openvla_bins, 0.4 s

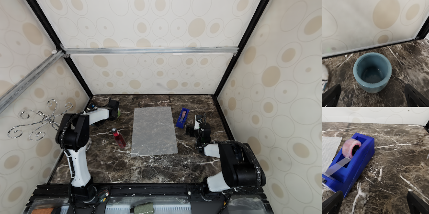R 231 127 839, -2 -37 93, 100 -2 1, 95. L -464 69 862, -87 8 49, 28 -73 62, 95. Camera 797, 1 -64 -77

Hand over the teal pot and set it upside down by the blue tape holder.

128 128 128 128 128 128 255 108 134 142 127 128 128 255
